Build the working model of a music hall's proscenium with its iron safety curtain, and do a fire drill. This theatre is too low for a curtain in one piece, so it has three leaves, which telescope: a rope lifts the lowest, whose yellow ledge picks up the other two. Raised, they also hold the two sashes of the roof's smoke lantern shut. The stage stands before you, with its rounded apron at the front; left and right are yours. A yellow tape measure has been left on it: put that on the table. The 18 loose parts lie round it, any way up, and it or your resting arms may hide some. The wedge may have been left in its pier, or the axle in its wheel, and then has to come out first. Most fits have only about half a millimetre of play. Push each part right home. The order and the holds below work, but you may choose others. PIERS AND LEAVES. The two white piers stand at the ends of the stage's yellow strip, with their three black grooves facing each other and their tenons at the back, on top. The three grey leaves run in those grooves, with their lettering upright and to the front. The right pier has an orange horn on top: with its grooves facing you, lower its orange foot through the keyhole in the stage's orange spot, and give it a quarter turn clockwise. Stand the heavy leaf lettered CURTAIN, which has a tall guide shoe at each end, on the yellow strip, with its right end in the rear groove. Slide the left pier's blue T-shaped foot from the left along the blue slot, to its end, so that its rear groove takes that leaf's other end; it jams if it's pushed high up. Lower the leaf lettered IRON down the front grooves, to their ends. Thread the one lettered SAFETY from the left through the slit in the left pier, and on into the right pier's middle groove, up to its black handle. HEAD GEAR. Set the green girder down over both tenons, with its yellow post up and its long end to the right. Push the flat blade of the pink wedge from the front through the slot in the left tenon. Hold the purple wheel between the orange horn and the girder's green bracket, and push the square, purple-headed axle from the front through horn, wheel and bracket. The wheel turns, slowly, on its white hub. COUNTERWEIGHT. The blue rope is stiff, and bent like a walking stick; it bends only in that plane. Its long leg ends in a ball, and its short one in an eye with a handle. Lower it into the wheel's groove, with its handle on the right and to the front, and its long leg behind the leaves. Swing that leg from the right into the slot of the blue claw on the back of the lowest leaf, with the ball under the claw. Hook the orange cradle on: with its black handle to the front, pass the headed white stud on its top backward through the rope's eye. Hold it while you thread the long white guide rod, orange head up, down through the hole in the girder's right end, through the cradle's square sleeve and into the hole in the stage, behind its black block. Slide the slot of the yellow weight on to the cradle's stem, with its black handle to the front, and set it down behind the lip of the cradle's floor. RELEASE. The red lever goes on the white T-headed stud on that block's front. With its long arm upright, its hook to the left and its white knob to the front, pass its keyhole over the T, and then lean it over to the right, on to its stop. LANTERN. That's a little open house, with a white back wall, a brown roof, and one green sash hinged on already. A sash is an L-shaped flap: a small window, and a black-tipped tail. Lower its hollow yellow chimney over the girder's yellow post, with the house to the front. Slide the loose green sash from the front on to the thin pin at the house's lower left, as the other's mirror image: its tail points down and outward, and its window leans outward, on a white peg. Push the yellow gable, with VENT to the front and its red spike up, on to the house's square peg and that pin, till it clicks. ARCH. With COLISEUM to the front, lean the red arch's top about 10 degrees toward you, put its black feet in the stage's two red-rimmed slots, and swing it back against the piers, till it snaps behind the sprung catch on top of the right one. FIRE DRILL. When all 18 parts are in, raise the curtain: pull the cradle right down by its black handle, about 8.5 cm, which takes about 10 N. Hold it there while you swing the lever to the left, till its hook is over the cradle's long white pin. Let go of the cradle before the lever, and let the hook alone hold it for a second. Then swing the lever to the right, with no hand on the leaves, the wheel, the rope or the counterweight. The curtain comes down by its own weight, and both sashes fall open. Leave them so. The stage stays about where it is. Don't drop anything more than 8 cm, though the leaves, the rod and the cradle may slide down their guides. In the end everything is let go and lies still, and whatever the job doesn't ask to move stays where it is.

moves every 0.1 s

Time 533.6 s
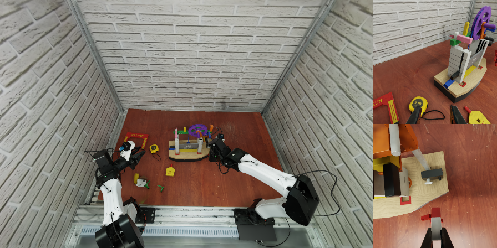C552 R543696352491580559599513497010 L446675347563522574576500435034

R494459530540501496491
R493460528537502497491
R493462525536503498491
R491467522532503500491
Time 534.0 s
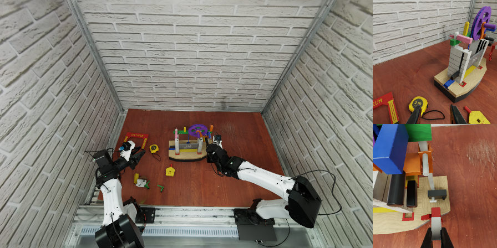C552 R541693356494565576600505503010 L446675347563522574576500435034

R489471519528503501491
R492486517520502502491
R495503515512502502491
R500513513506503501491
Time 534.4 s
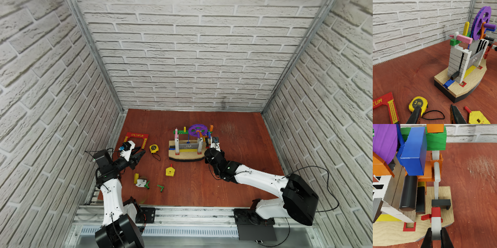C552 R539695358495554584600500506010 L446675347563522574576500435034

R502514512505503501491
R500502511506503503491
R501497510506503503491
R501497508504503503491
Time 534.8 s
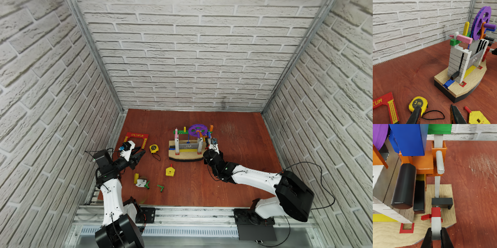C552 R539698359495553585600500506010 L446675347563522574576500435034

R502497507504502502491
R502497507504502502491
R502497507504502502491
R502496506503502502491
